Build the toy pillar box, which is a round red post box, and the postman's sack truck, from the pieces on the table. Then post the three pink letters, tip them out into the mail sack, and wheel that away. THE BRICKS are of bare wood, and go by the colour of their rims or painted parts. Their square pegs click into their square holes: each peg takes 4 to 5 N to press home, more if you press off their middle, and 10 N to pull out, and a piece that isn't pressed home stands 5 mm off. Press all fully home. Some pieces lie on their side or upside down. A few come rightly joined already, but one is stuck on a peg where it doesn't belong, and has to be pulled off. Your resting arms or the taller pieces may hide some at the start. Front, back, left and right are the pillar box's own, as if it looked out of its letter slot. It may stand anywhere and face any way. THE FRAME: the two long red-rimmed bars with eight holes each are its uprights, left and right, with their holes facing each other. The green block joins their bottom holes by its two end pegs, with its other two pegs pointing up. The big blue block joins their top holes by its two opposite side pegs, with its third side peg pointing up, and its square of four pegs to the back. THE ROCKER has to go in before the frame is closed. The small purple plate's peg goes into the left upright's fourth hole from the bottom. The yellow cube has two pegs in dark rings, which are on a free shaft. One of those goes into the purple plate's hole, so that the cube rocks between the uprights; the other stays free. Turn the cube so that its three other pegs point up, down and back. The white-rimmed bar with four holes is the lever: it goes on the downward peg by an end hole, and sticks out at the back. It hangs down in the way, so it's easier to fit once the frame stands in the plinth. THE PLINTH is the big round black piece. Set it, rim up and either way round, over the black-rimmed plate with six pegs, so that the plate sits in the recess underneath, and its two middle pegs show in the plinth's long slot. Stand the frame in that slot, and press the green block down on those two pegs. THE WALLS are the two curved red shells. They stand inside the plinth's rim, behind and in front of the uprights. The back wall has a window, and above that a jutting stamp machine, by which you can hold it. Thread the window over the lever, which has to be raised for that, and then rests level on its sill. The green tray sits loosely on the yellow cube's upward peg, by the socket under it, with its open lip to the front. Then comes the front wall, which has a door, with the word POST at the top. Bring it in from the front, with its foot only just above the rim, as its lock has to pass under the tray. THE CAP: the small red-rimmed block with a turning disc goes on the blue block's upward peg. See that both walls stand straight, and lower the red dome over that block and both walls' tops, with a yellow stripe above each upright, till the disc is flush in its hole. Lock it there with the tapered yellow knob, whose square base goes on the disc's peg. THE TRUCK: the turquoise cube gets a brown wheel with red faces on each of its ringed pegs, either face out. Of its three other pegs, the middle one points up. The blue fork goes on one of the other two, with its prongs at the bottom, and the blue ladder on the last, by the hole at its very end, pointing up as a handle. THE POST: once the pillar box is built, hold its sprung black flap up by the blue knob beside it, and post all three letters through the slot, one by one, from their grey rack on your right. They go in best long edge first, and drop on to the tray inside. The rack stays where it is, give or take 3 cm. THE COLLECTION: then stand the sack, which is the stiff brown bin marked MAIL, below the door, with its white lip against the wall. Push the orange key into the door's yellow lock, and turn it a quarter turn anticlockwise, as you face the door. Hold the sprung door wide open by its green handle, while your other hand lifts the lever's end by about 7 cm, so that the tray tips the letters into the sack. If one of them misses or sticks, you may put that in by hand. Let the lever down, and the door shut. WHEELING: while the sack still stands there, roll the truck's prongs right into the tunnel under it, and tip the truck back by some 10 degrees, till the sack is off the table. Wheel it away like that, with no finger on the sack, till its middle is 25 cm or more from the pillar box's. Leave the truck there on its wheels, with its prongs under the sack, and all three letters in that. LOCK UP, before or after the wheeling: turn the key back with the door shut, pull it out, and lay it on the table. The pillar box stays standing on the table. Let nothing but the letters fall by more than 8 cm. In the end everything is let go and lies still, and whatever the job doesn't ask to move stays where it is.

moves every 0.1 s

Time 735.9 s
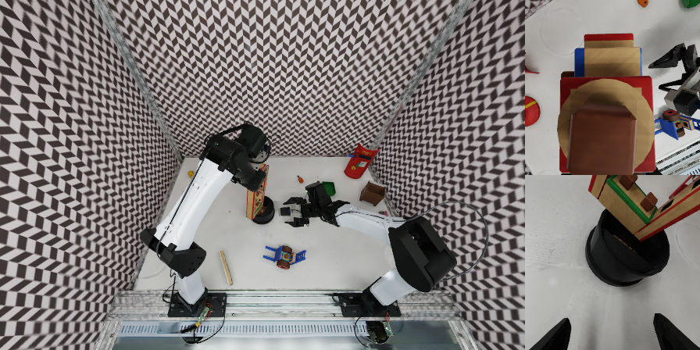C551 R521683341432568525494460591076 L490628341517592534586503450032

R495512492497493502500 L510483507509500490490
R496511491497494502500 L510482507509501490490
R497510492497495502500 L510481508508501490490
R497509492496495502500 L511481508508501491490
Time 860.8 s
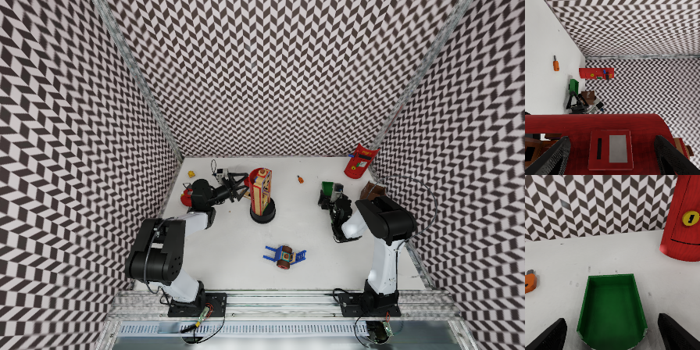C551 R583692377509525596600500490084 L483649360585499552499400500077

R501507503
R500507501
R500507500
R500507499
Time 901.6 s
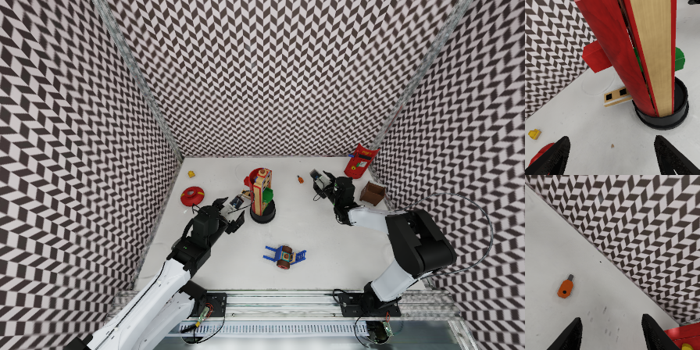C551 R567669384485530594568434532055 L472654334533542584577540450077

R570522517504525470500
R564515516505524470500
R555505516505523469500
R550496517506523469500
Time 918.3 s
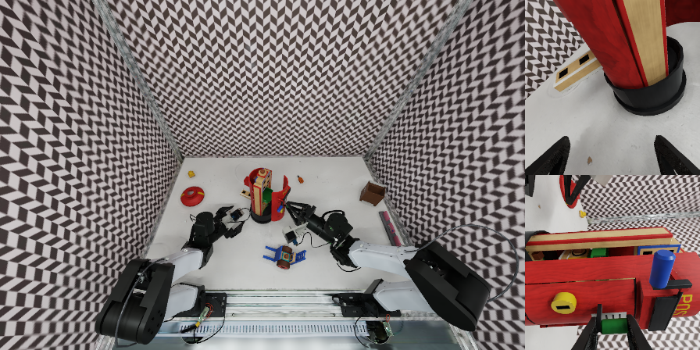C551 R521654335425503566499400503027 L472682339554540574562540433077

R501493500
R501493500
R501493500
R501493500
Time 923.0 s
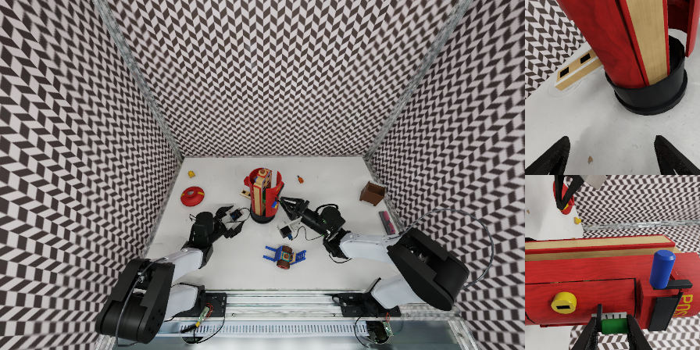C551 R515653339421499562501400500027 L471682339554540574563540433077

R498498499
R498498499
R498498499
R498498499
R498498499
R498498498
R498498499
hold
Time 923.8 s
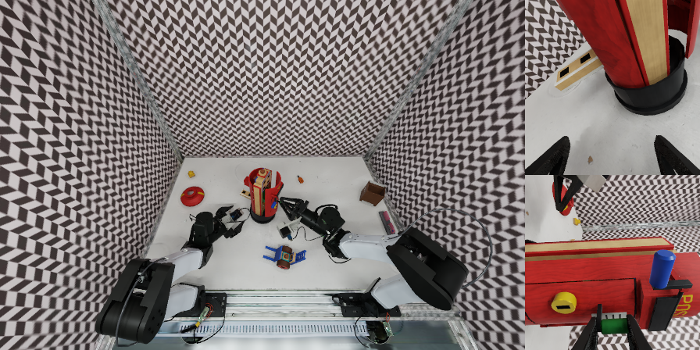C551 R514653339421499561501400499027 L471682339554540574563540433077

hold
hold
hold
R498500501
R497500502
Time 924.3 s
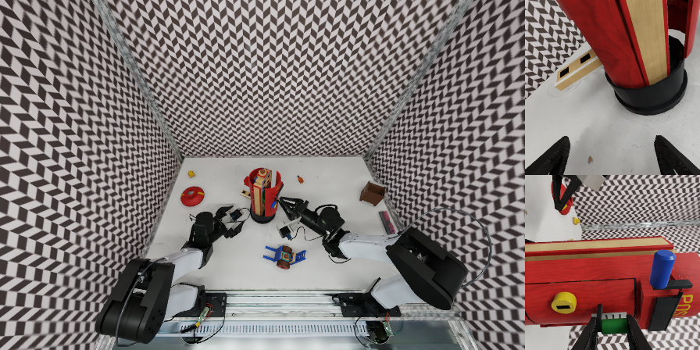C551 R514653339421499562501400499027 L471682339554540574563540433077

R494500503
R493499503
R494499503
R496499503
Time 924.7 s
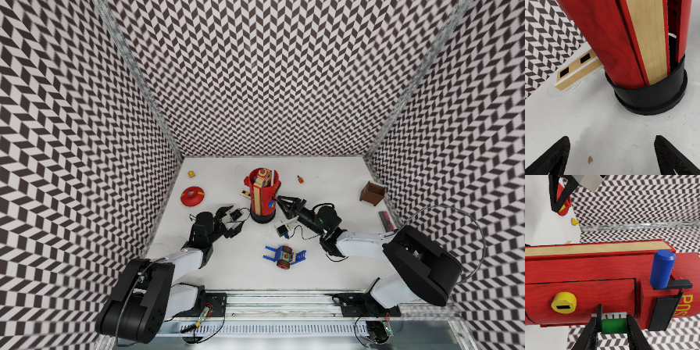C551 R512652340421498562502400499027 L471682339554540574563540433077

R496500503
R496501503
R496502502
R497503501
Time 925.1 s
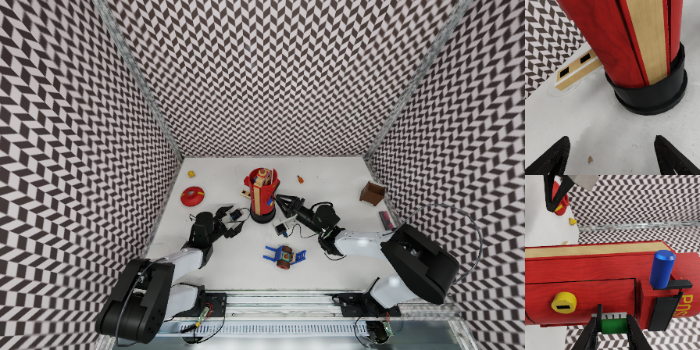C551 R511651341421497562502400498027 L471682339554540574563540433077

R499503501
R499503500
R500504500
R500504500
R500504500
R500504500
R500504500
R500504500
R500504500
R500504500
R500504500
R500503500
R500503500
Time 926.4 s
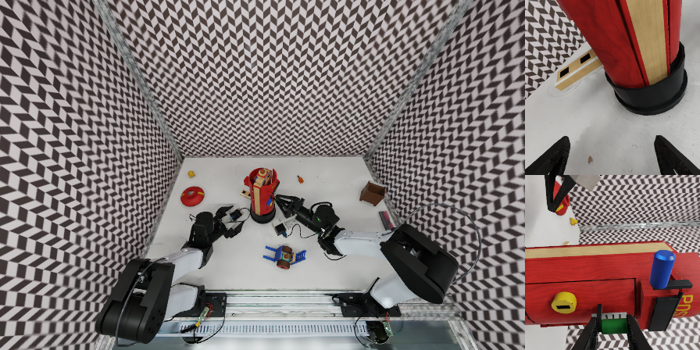C551 R510652341422498562502400498027 L471682339554540574563540433077

hold
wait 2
R500504500499500499490
R499507501
R499507501
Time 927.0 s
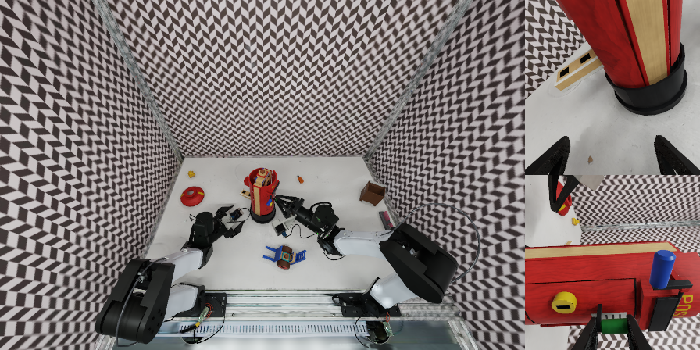C551 R510653341421499562501400500027 L471682339554540574563540433077

R499507501498500499490
R499505501
R499504501
R499505501499500499490
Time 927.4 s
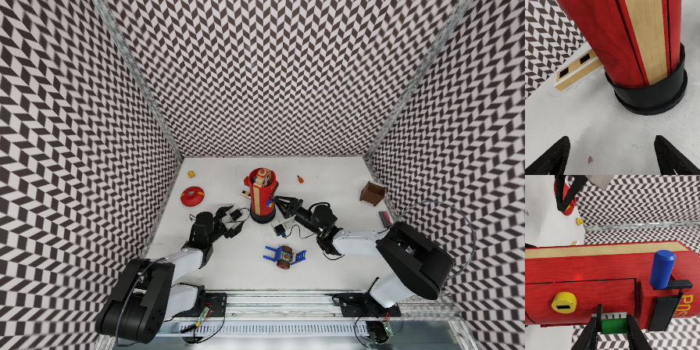C551 R510655342421501562500400501027 L471682339554540574563540433077

R499503500
hold
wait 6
R501502501500499500490
R502502502501499501490
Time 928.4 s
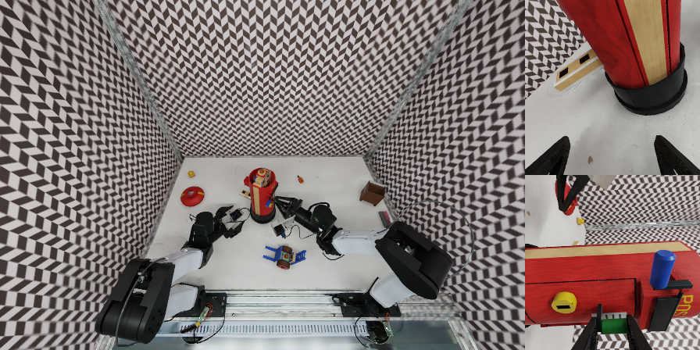C551 R510656342422501562499400501027 L471682339554540574563540433077

R502501501
R502500501
R502500500
R502500501
R502500501
R503500501
R502500501
R502500500
hold
R502500500
R503500501
R503500501
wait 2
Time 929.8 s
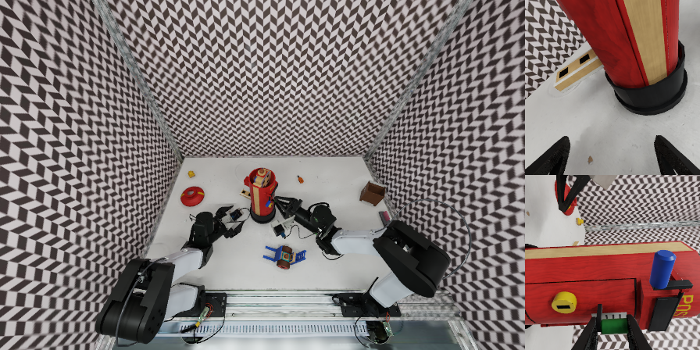C551 R509656342421500562500400500027 L471682339554540574563540433077

R501500500500500500540
R501500500500500500540
R501500500500500500537
R501501500500500500508
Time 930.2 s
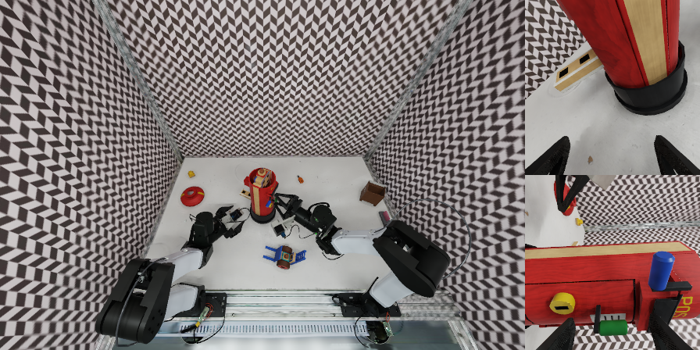C551 R509656342421500562500400500069 L471682339554540574563540433077

hold
R501502500
R501502500
R501503500
R501503500
R501503500
R501503500
R501503500
R501503500
R501503500
R501503499
R501503499
R501503499
R501503499
R501503499
R501503499
R501503499
R500503499
R500503499
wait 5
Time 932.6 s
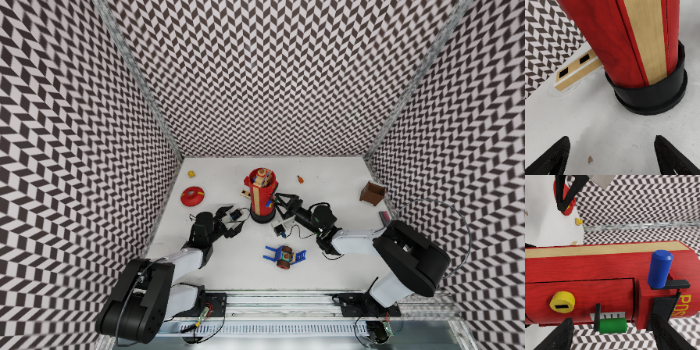C551 R510656342421500562500400500071 L471682339554540574563540433077

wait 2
L496499503499497499500
L492498505497495499500
L486496509496491498500
L482494511494487497500
L475490514492482496500
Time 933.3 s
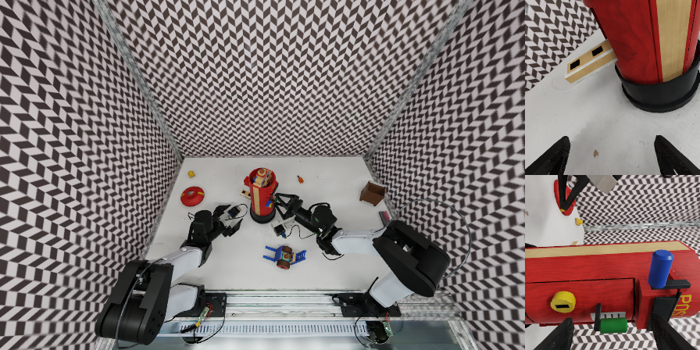C551 R510656342421500562500400500071 L468682341550542576567537435077

L469488515490478495500
L460486514488473494500
L455487511486469492500
L451488504485466491500
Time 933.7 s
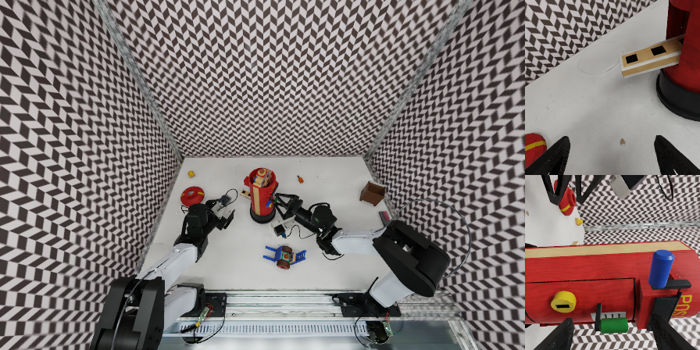C551 R510656342421500562500400500071 L457675346532545583584528453077

L449488500485464491500
L447487493486464491500
L446486488487463491500
L448488489488462491500
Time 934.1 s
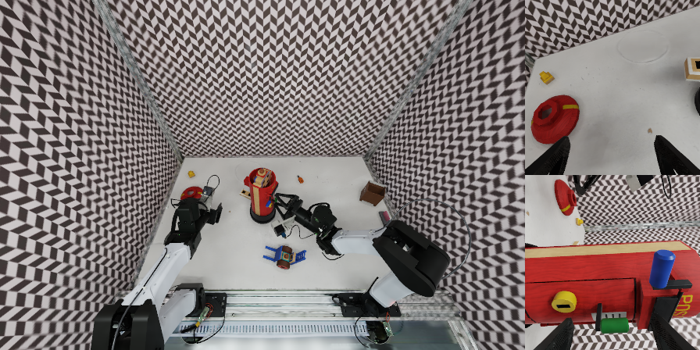C551 R510656342421500562500400500071 L444669347510551585596518478077

L452491491488462491500
L458501506490462491500
L462510519492462492500
L466520529494461493500
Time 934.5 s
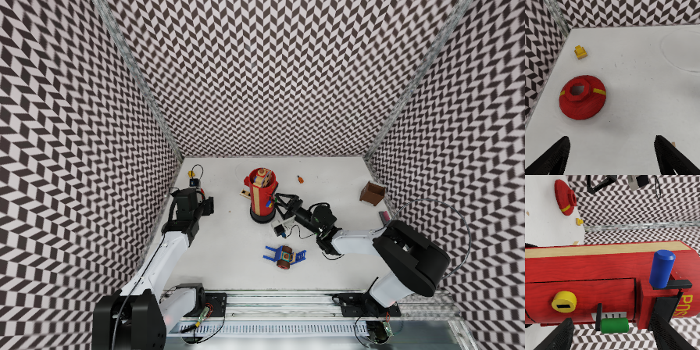C551 R510656342421500562500400500071 L431667349486559580599508511077

L469520534498460495500
L474514535504461498500
L476510536509462500500
L478508530511465501500
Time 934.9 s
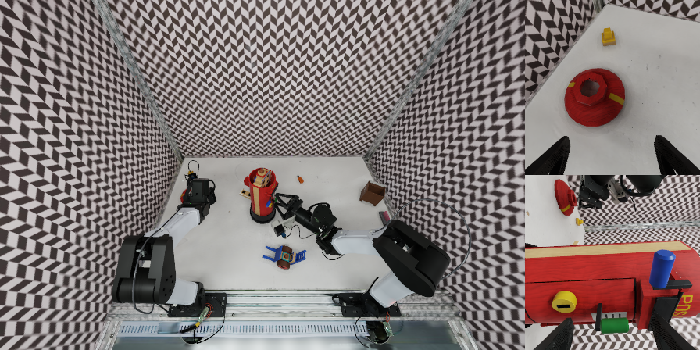C551 R510656342421500562500400500071 L424678362460565565588506548077

L481507526512469502500
L485506520512473503500
L488506517512476504500
L490505512511479504500
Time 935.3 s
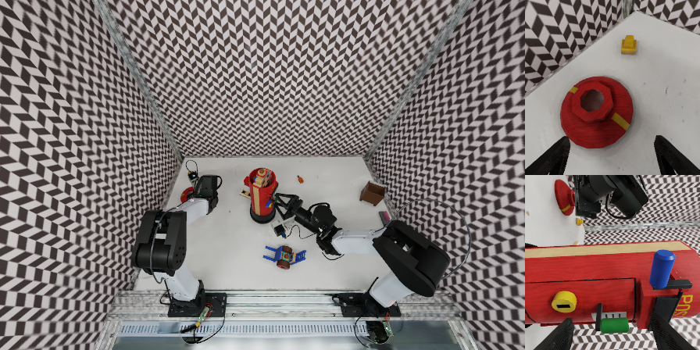C551 R510656342421500562500400500071 L420684369445559558574503567077

L490504509510482504500
L487501502509484504500
L484499497508486505500
L484496492505489504500
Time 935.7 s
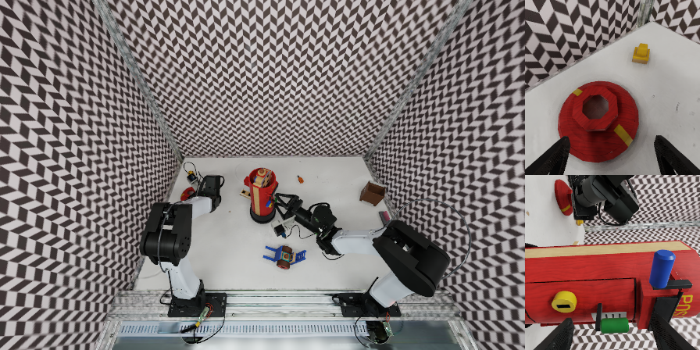C551 R510656342421500562500400500071 L417686370437554555565498576077

L485495489503492504500
L486499489501494503500
L485501491500495503500
L486500495500496503500
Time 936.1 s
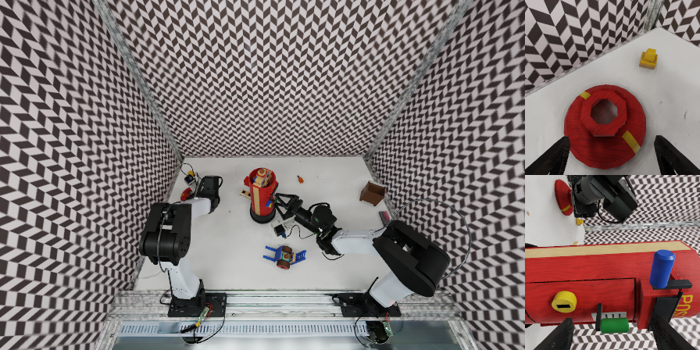C551 R510656342421500562500400500071 L414686369434553554562497578077

L488501498500497503500
L490503498499498503500
L491505498498498503500
L493507498498499503500
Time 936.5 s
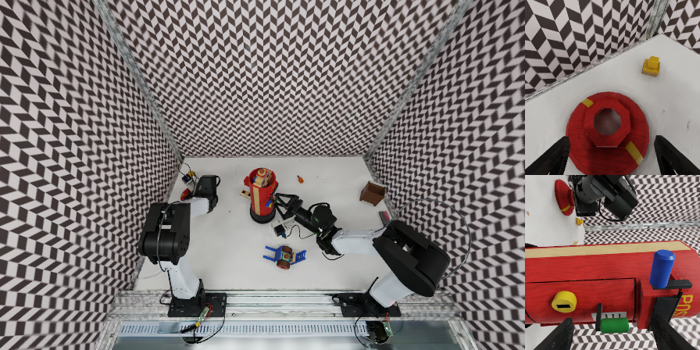C551 R510656342421500562500400500071 L412685370433551554561496579077

L494508498497499502500
L495506498497499502500
L496506497497499502500
L497505497498499502500
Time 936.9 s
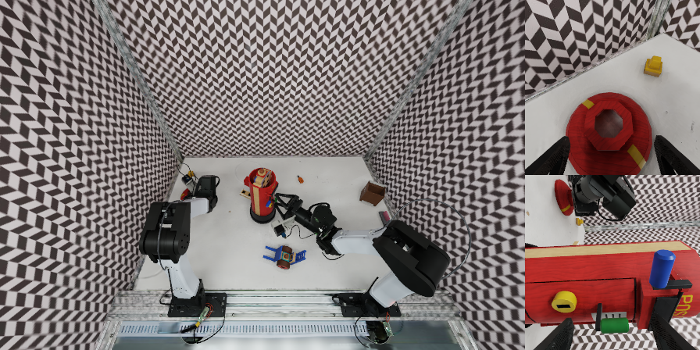C551 R510656342421500562500400500071 L411686370433551554561496579077

L497504497
L497504497498499502500
L497505496497499502500
L497505496497499502500
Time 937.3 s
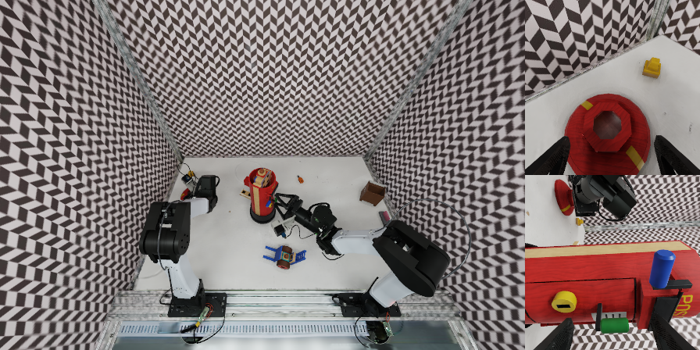C551 R510656342421500562500400500071 L411686371433550555561496579077

L497506495497499502500
L497506495497499502500
L497506495497499502500
L497506495496499502500
L497506495496499502500
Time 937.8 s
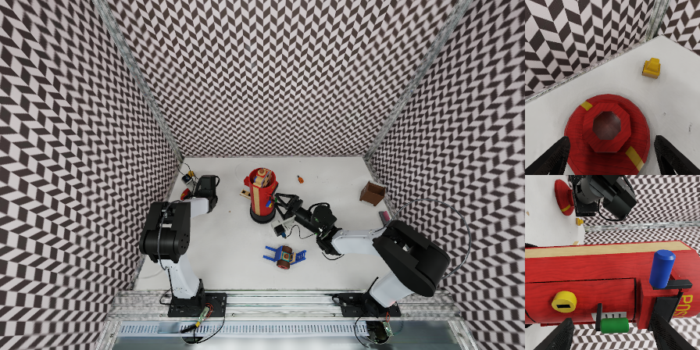C551 R510656342421500562500400500071 L411686371433550555561496579077

L497506495497499501500
L497505495497499501500
L498505495497499501500
L498505495497499501500
L498505495497499501500
L498505495497499501500
L498505495497499501500
L498505495497499501500
L499505495497499501500
L498504496497499501500
L499503496
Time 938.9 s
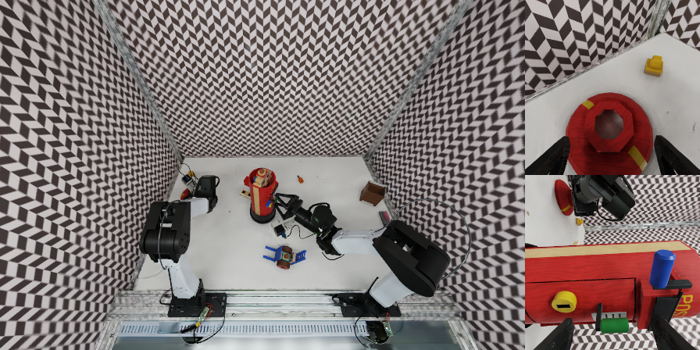C551 R510656342421500562500400500071 L411686370433551554561497579077

L499502497
L499501497
L499501498
L498502500
L497503502500500500500
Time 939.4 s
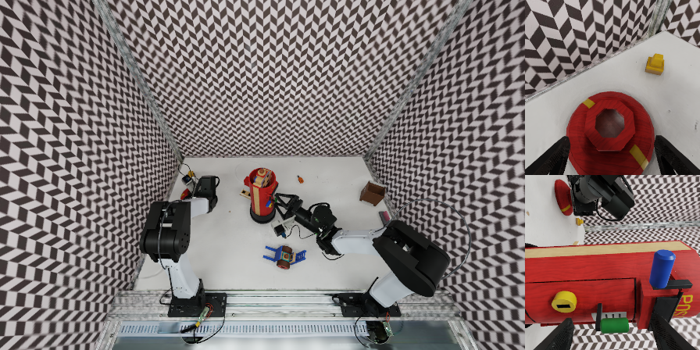C551 R510656342421500562500400500071 L411687370433552553561498579077

L495505503499500501500
L492505505
L492504508
L493502510
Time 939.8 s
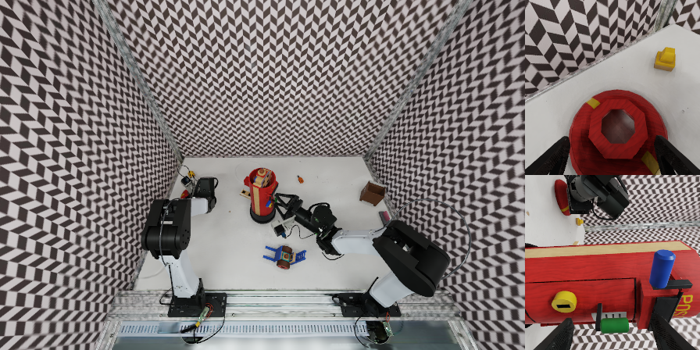C551 R510656342421500562500400500071 L408691369432553551560501580077

L495499511
L496497512503501500500
L496497513503501500500
L496497512
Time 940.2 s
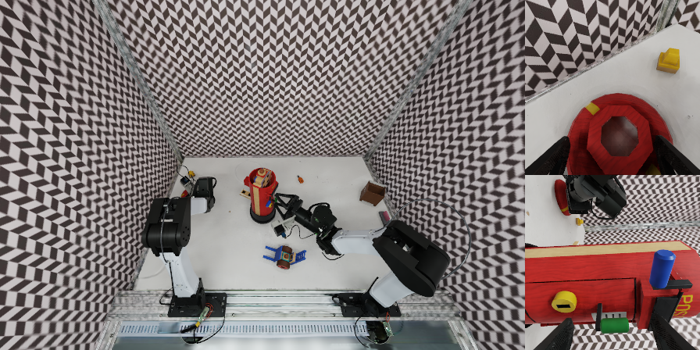C551 R510656342421500562500400500071 L406692371432552551560501580077

L496498511
L497498509
L498499509
L499499507
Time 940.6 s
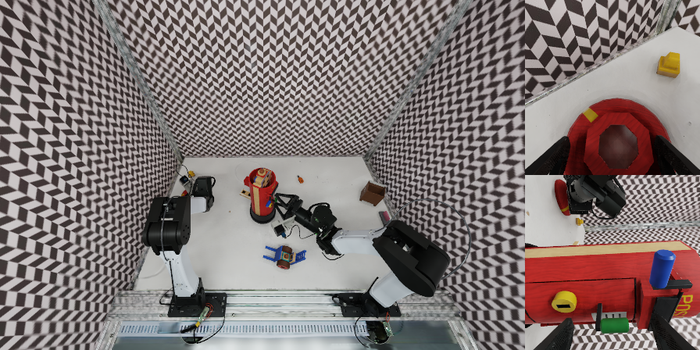C551 R510656342421500562500400500071 L405692372432552551560500580077

L500499507
L501499506
L501499505
L501499505
L501499505
L501499505
L501499505
L501499505
L501499504
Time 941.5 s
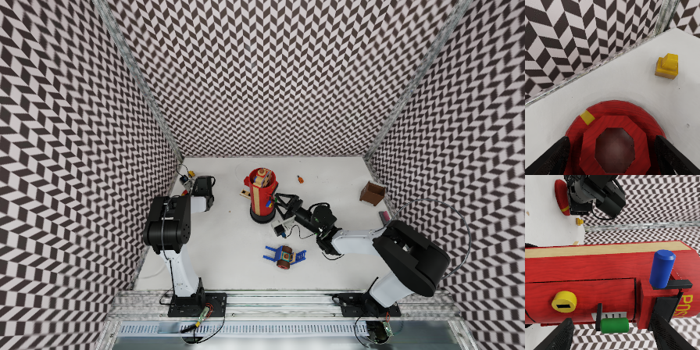C551 R510656342421500562500400500071 L405692373432552552560500580077

L500499503
L500499502
hold
hold
hold
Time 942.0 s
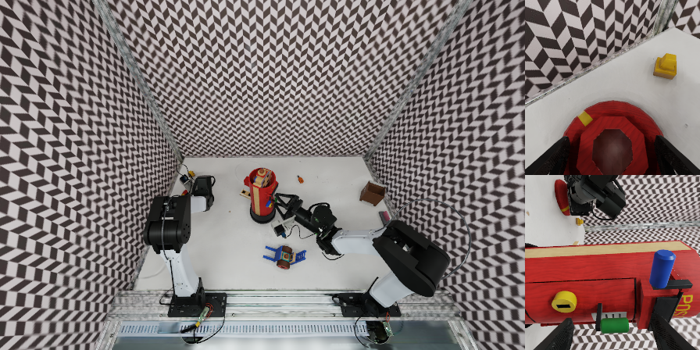C551 R510656342421500562500400500071 L405692374432552552561500579077

L500499500500500500460
L500499500500500500460
L500499500500500500460
L500499500500500500460
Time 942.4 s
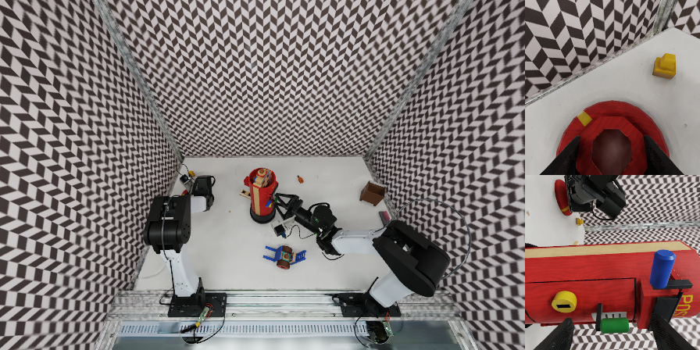C551 R510656342421500562500400500071 L405692374433552553561499579055

L500499500500500500460
L500499500500500500460
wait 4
L500495500
L500492500
L500487500
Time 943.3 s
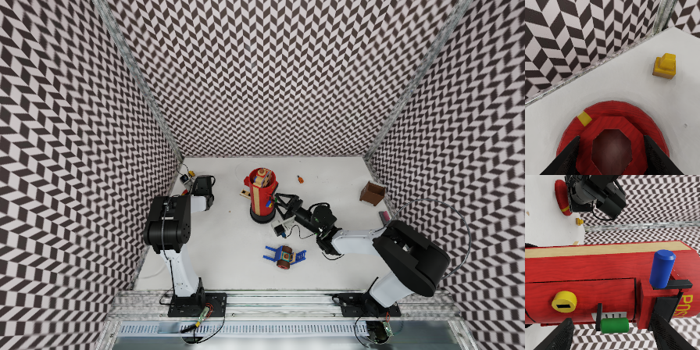C551 R510656342421500562500400500071 L405692374433552552561500579055

L500481500
L504475501501502500490
L508468502501503501490
L512459505502507502490
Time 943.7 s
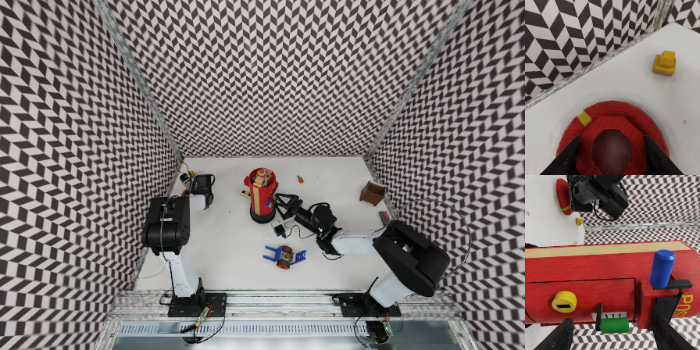C551 R510656342421500562500400500071 L406690373434555551563503578055

L516453509502510503490
L522447510502514504490
L529444512501517505490
R502500498 L537437510500522506490
